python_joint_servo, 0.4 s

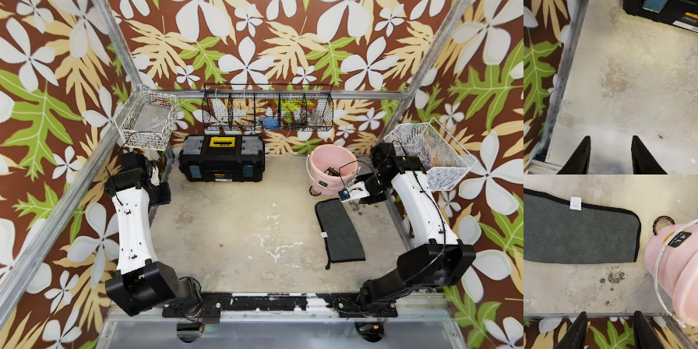R joints -2 90 94 -80 -4 -106, 316 -296 233, 23 6 -97, 94 25 24, 38. L joints 21 81 89 -75 3 6, 288 415 259, 39 11 -92, 26 -97 0, 36. Camera -117 66 894, 63 0 -78, 0 -100 0
right.servo_j([-0.029, 1.565, 1.646, -1.404, -0.072, -1.853])
right.gripper.move(0.038)
left.servo_j([0.373, 1.405, 1.555, -1.303, 0.056, 0.098])
left.gripper.move(0.036)

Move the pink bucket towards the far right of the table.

finish()
